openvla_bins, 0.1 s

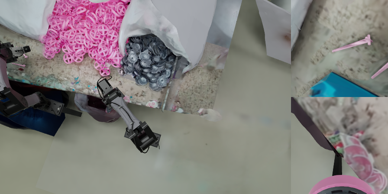R -184 9 1269, -13 4 99, 73 -67 12, 63. L -745 -256 1240, -20 -30 93, 19 92 34, 28. Camera 1351, 1 -16 -99

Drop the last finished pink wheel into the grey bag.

113 139 133 132 128 112 144 128 128 128 128 128 128 79
